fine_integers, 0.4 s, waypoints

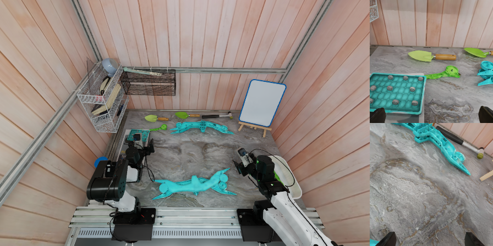R 263 -241 131, 82 27 -51, 46 -83 30, 66. L 377 305 128, 98 -6 -18, -4 -100 7, 93. Camera -128 67 886, 65 -1 -76, 0 -100 1
26268,-24131,13089,25544,9041,15512,6637,37748,30478,12790,23573,152,19514,9300

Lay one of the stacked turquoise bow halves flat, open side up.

21054,-17239,13216,25424,16520,11642,6626,37748,30478,12790,23572,151,19514,9300
